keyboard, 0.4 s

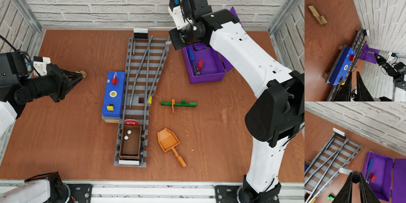R 93 530 516, -22 77 59, 90 -8 43, 15. L -238 533 348, 58 54 61, 41 -84 36, 9. Camera 716, 0 90 44, 100 0 0

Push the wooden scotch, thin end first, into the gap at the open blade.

R> d37 f9 w26 i1 e4 l1 x15 L> a15 f4 w24 k6 q3 j5 z2
